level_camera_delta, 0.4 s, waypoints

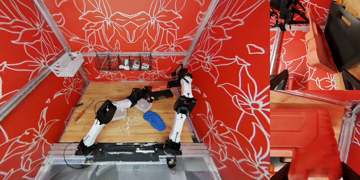R 383 640 597, -10 89 45, 98 0 21, 84. L 144 648 534, 79 15 60, -12 99 -8, 96. Camera 790, -1 76 65, 100 1 0

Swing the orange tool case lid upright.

R497491499501500499494 L500496500501501499500
